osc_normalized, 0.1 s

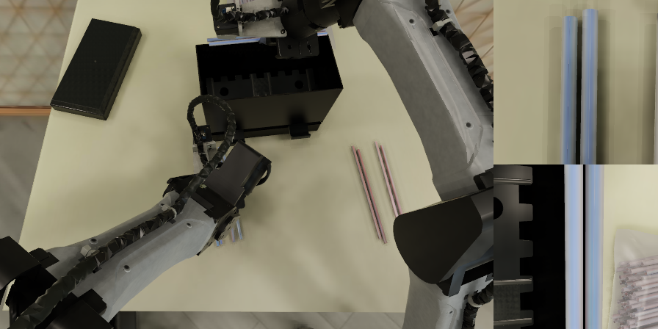R 496 -27 216, 40 38 -83, 87 11 47, 12. L 320 68 14, 50 11 -86, 19 -98 -2, 24. Camera 111 28 641, 37 -5 -93, -3 -100 4

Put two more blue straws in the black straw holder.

[0.000, 0.000, 0.000, 0.000, 0.000, 0.000, 0.78, 0.005, -0.004, 0.009, -0.006, -0.007, 0.000, 0.47]
